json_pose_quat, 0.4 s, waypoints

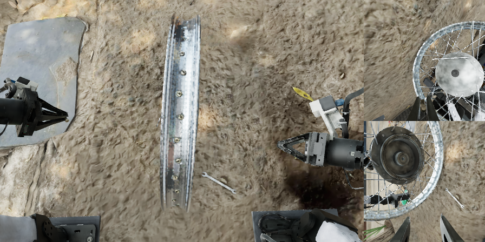R 194 -247 307, 31 73 -60, 10 -66 -75, 38. L 293 288 269, 17 -71 -69, 48 -55 68, 7. Camera 60 -1 870, 33 -2 -94, -3 -100 1
{"right": {"position": [0.194, -0.247, 0.307], "rotation": [0.413, -0.895, 0.021, -0.165], "gripper": 0.038}, "left": {"position": [0.293, 0.288, 0.269], "rotation": [0.396, 0.880, 0.262, -0.024], "gripper": 0.007}}

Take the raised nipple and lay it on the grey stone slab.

{"right": {"position": [0.182, -0.389, 0.212], "rotation": [0.242, -0.953, -0.125, -0.134], "gripper": 0.039}, "left": {"position": [0.338, 0.376, 0.143], "rotation": [0.259, 0.916, 0.290, -0.094], "gripper": 0.000}}
